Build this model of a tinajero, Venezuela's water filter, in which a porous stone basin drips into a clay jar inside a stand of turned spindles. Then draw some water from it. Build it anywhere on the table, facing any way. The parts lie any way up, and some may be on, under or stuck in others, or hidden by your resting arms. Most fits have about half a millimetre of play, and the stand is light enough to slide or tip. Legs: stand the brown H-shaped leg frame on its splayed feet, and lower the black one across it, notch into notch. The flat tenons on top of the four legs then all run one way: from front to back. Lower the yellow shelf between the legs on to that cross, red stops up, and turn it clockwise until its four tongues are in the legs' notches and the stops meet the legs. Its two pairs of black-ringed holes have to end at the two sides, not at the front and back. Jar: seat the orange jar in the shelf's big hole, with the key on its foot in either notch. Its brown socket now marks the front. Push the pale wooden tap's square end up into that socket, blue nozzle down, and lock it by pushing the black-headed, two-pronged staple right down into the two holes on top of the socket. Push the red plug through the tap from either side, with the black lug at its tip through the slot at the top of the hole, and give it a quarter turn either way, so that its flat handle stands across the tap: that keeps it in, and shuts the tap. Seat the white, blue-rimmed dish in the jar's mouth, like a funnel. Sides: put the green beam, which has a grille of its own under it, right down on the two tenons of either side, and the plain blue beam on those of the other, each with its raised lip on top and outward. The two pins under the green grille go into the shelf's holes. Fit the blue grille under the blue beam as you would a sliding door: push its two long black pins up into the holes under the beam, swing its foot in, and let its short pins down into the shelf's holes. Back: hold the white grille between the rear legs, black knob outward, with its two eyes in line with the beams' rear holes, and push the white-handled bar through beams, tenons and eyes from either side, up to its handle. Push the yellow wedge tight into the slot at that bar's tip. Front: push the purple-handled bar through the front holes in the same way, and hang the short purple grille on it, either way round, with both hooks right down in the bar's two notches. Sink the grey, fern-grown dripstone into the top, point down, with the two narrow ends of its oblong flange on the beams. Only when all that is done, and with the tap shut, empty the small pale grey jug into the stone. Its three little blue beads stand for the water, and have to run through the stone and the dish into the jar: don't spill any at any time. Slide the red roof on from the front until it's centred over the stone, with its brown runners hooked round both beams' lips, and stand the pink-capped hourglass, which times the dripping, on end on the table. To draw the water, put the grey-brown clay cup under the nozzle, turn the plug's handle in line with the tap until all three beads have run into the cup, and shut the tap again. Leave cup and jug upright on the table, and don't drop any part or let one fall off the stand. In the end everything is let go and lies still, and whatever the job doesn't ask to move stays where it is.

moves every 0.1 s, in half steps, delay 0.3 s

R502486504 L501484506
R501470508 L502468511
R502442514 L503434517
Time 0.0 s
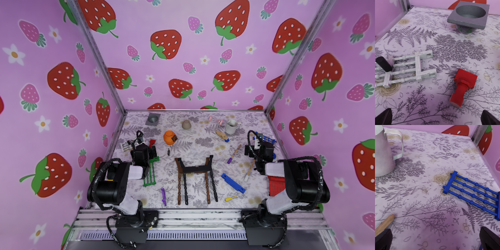C550 R606704385516550585598485490095 L432705381476549584597503526094

R503410522 L504400525
R501380523 L504374518503502500500
R496374512500498500500 L505370504494502501500
R488376493490496503500 L512378484479508502500
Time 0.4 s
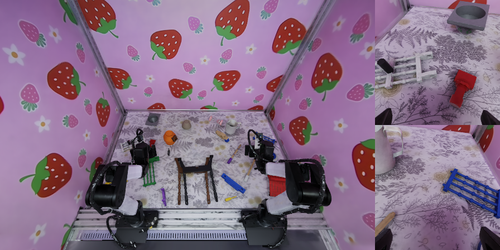C550 R606700386516551584598485490095 L432698383476548584597503526094

R484380478481496506500 L520386470468516503500
R468402459467494508500 L529420457455524504500
R455422447454490511500 L536450447446530505500
R444458434445488514500 L541486441439534505500
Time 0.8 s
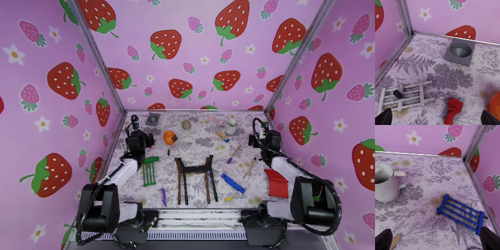C550 R607677389516548586598485489095 L433673385477546585597503525094

R446482425441490516500 L543500438439536505500
R446502415438490517500 L543508438440536503500
R447510414437490515500 L545510436440538501500
R451512414441492513500 L545508436444536498500
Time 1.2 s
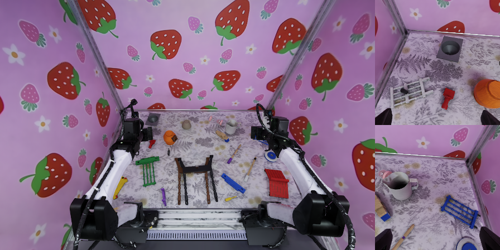C550 R600661384510562578599488497095 L437661381487562577599508511094

R458510419447494511500 L541504438452532497500
R466506428456496510500 L534506443461528496500
R473504438464498508500 L528504449466524495500
R478500449470498507500 L524500458472520497500
